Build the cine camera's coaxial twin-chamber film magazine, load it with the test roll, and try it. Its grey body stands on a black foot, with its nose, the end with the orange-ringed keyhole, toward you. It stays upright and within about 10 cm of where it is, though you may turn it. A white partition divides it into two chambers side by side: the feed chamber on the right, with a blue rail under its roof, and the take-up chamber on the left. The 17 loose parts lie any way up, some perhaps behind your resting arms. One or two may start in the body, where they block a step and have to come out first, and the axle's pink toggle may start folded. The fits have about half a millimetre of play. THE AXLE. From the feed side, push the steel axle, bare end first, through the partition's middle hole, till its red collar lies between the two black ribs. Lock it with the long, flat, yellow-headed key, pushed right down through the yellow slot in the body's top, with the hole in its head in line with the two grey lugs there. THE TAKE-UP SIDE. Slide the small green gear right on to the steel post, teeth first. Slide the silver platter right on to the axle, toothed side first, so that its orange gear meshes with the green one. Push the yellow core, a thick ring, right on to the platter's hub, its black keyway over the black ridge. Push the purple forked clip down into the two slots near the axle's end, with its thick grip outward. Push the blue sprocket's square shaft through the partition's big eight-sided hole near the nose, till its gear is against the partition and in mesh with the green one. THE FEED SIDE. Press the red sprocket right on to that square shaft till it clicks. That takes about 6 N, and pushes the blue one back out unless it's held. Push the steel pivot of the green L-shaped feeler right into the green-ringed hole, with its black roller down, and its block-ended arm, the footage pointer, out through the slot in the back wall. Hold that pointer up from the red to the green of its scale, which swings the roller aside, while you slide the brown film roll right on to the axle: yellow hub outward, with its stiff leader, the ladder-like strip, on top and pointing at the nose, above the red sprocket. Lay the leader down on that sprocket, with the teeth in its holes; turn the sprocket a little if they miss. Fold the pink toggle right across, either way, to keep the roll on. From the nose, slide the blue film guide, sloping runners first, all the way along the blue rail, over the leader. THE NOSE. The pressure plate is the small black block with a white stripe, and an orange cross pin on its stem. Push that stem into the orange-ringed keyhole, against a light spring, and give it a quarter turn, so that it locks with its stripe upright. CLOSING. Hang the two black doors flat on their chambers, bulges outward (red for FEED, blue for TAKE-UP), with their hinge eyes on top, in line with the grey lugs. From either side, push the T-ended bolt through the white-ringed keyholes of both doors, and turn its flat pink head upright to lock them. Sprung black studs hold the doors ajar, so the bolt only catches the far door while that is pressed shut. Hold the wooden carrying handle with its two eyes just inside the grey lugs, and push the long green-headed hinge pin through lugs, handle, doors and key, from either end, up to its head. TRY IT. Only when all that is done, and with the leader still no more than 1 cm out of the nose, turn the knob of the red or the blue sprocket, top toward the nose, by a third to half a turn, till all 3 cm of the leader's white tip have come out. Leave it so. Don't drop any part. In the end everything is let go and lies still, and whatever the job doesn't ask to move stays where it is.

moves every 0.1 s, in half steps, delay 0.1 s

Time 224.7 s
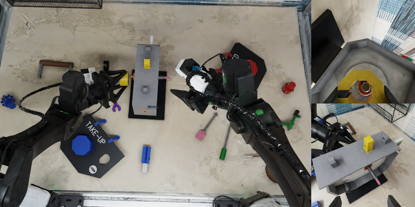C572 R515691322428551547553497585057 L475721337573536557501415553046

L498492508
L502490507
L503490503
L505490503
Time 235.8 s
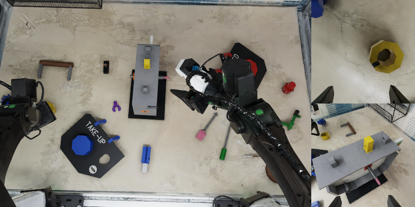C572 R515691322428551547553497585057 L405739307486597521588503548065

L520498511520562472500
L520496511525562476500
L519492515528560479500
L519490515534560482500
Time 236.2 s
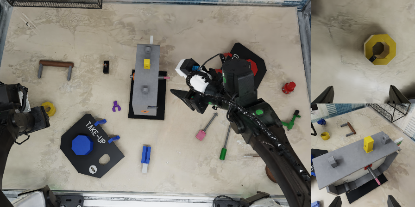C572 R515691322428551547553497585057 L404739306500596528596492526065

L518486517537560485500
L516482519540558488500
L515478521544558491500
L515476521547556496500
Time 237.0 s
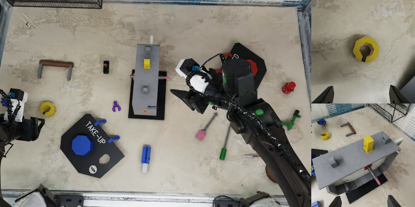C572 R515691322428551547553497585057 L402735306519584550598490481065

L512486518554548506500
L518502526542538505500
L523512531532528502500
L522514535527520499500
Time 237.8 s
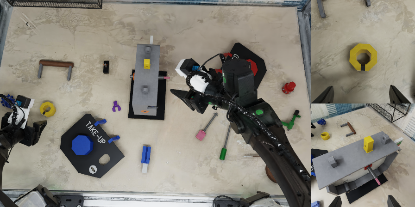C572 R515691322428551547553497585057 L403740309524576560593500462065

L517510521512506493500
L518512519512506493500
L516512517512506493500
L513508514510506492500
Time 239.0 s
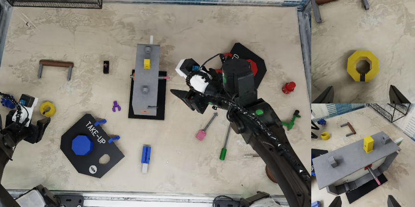C572 R515691322428551547553497585057 L405743311527573563592500460065

L503496503
hold
hold
hold
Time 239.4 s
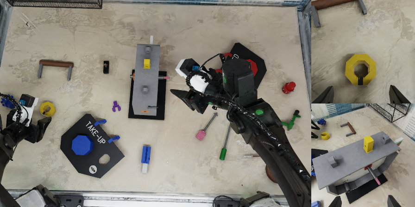C572 R515691322428551547553497585057 L405742312529571564591500459065

hold
L504514509498500499500
L507522519498502499500
L506522518
L501518521500500500500
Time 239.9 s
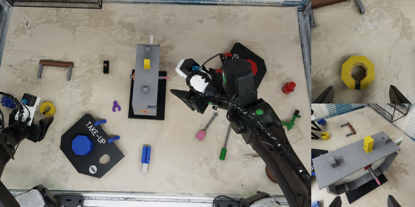C572 R515691322428551547553497585057 L407745313532572562591497458065

L496514522
L498514522
L496512522501500502500
L493508517
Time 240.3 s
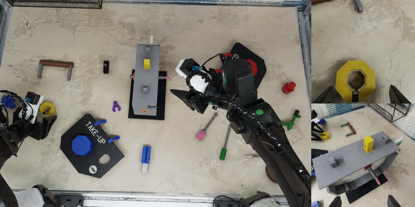C572 R515691322428551547553497585057 L408748315533571562590496457065

L493508517
L495506519
L496506522500498506500
L493504519500498506500
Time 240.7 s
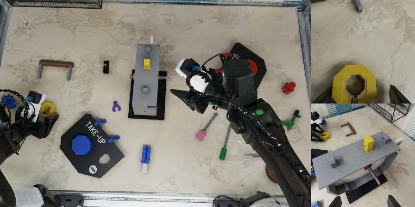C572 R515691322428551547553497585057 L410750317534571562590495457065

L488500515500496506500
L484498512502496507500
L484498512502496507500
L485498510500496506500
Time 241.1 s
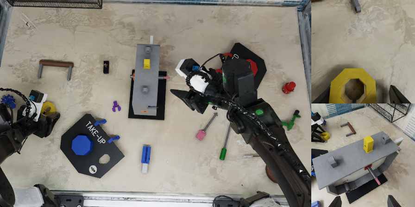C572 R515691322428551547553497585057 L410750318534571562590495457065

L485500508500496506500
L488498507500496506500
L490498508
L494496507
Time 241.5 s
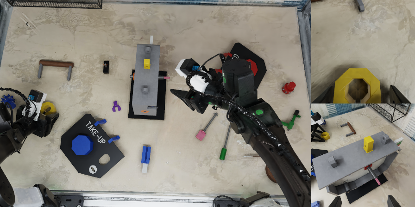C572 R515691322428551547553497585057 L409751318531572562591497458065

L497496505
hold
hold
L502500501500502500460
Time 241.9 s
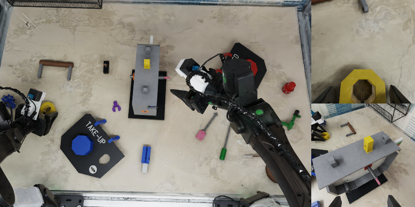C572 R515691322428551547553497585057 L408750319530572563591498459065

L502500501500502500460
L502500501501502498460
L502500499500502500460
L502500499500502500460
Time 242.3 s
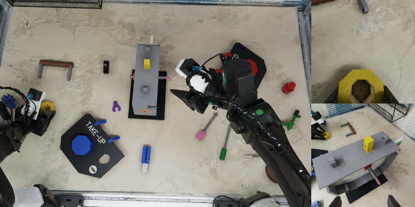C572 R515691322428551547553497585057 L408750319530572563591498458046

L502500499501502498460
L502476499
L502454499
L502432499
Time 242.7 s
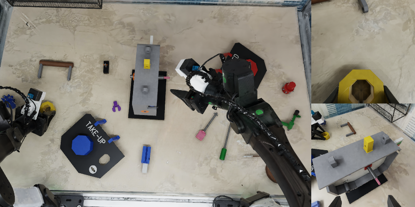C572 R515691322428551547553497585057 L408749319531572562591497459046

L502422499
L506450493
L508480486495500497490
L510502484493500496490
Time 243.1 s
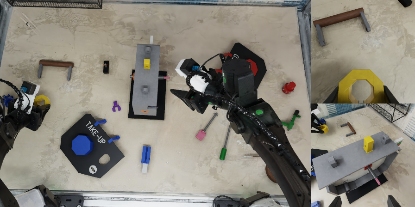C572 R515691322428551547553497585057 L407739320530571564591499458046

L507502488
L506498491
L503496495
L503496495
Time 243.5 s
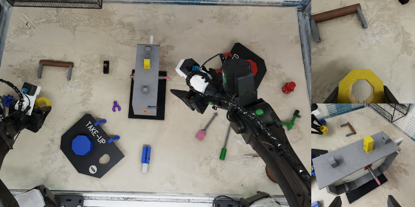C572 R515691322428551547553497585057 L408739319530572562591498458046

L503498497
hold
L501504496
L501504496
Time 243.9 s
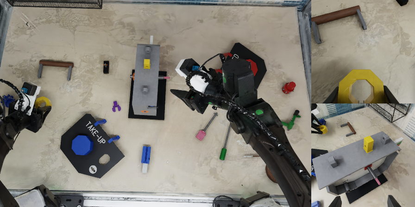C572 R515691322428551547553497585057 L408739319530572563591498458046

L501504496
L501504498
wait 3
L510494509493494486490
L520488520488486474490
L530482529481482464490
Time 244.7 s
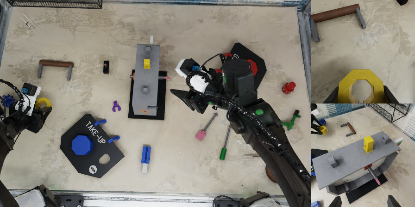C572 R515691322428551547553497585057 L409739319532572561592493460046

L533478538480478459490
L536476536476476456490
L537478533475474454490
L539480531471474453490
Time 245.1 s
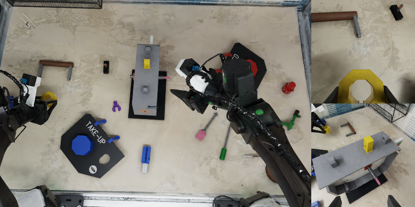C572 R515691322428551547553497585057 L415736324538572558592473472046

L539478531471472455490
L542480530468474456490
L544478528468474456490
L542480528466474458490
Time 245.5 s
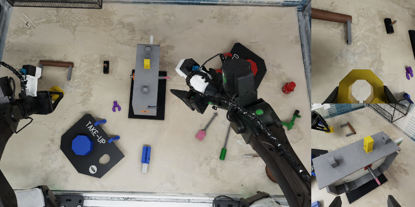C572 R515691322428551547553497585057 L421733328545572553588453488046

L545480526466472458490
L545482525463472459490
L546482523463472461490
L546482523463474461490
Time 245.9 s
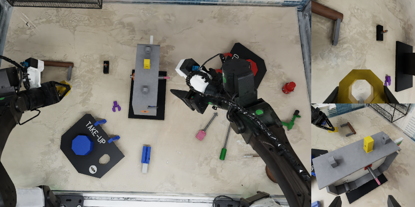C572 R515691322428551547553497585057 L427730332552571547578438508046

L546482523460474462490
L548482521460474464490
L550484522458474464490
L551484518457474466490
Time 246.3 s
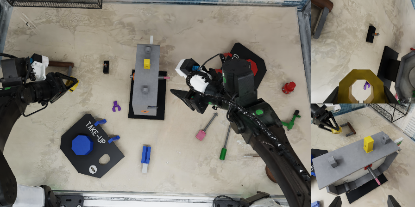C572 R515691322428551547553497585057 L435728335558570542565430529046

L549486517457474468490
L550484515454474469490
L552484514454474469490
L555486513454474471490
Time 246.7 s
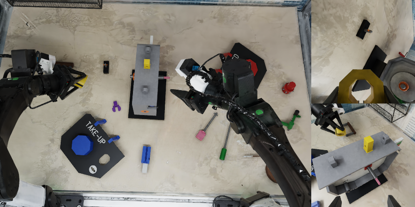C572 R515691322428551547553497585057 L442725337563570535550429550046

L555488511451474473490
L553488510451474474490
L553488510451472474490
L554488506448472476490
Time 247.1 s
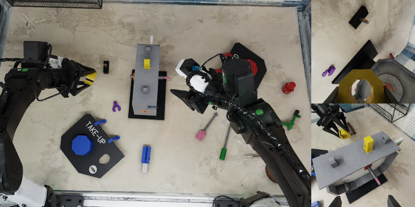C572 R515691322428551547553497585057 L450723339567569528536437569046

L557490503448474476490
L559490503448474478490
L560492501447474480490
L564492501445474481490
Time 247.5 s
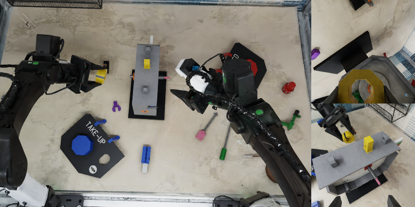C572 R515691322428551547553497585057 L459721339571568521521451585046

L563492498446474484490
L548496498458480487490
L540500496467484491490
L533502499475488493490
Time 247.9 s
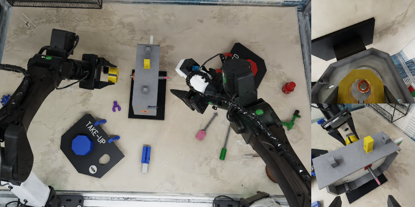C572 R515691322428551547553497585057 L467720339573567516511466593046

L533502501481492495490
L530502504486494496490
L525502507488496497490
L523502508490496497490
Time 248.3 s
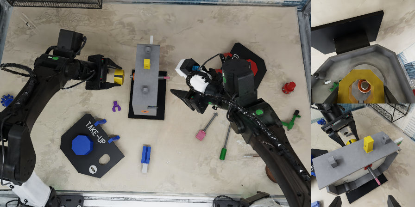C572 R515691322428551547553497585057 L472720337574567513507474596046

L522502510492496498490
L523502508492496498490
L520502510494496498490
L513504512
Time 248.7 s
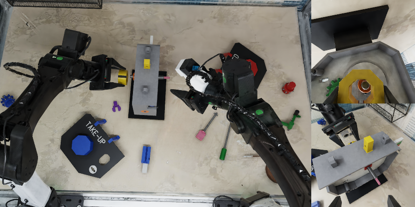C572 R515691322428551547553497585057 L475719337574566512505477597046

L509504513
L505504514
L503504513
L503506513
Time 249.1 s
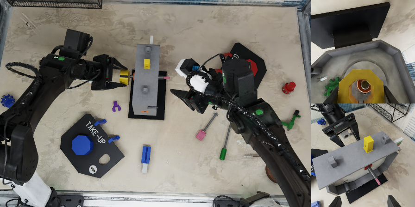C572 R515691322428551547553497585057 L476719337574566512504478597046

L503506511
L504506509
L501504504
hold
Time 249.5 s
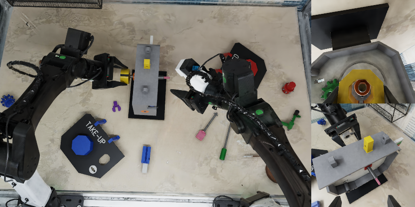C572 R515691322428551547553497585057 L476720338574566512504479598046

hold
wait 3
L506502500496500501490
L513502499494498500490
L515502498492498500490
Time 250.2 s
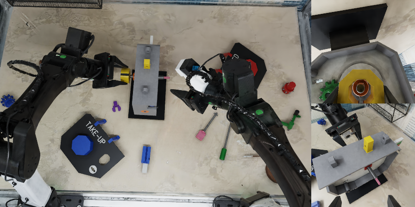C572 R515691322428551547553497585057 L477720339574566512504478598046

L510504494494498500490
L503502497
hold
L497502497
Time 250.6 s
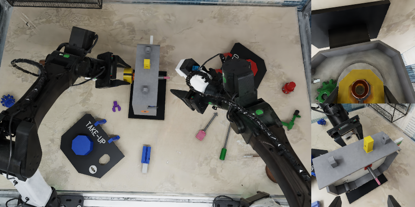C572 R515691322428551547553497585057 L478720339574566511503480598046

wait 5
L499502498
L501502496496500499490
hold
hold
L506500500
L511500499
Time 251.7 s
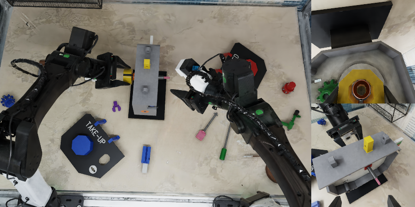C572 R515691322428551547553497585057 L478720338574567510503482598046

L515500500
L521500499
L516498500
L512498503
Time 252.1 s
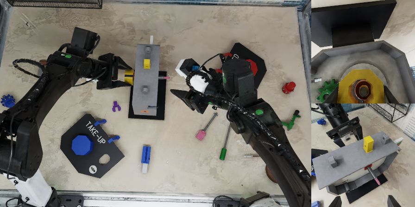C572 R515691322428551547553497585057 L479721338573567509502484599046

L511496505
L511496505
L511496505
L511496505
L511496505
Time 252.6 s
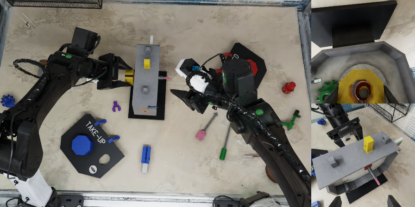C572 R515691322428551547553497585057 L479721338573567510502484599046

L510496503
L510496503
L510496503
L510496503
L510496501
L508496500
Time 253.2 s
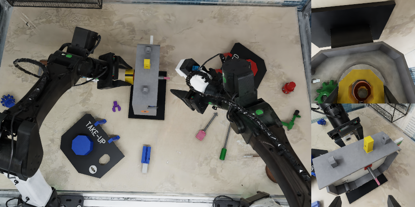C572 R515691322428551547553497585057 L480721338573567510502483599046

L506496500
L505496497
L503498497
L495502497
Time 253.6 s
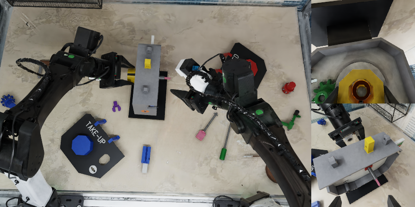C572 R515691322428551547553497585057 L483720338575566510505480598046

L480504499496496501490
L482502497495496503490
L483504495495496503490
L485502496
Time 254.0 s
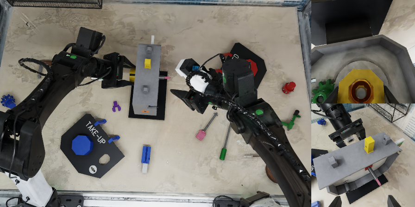C572 R515691322428551547553497585057 L483720339575566510504481598046

L489502495
L493502496
L497500495
L497500495
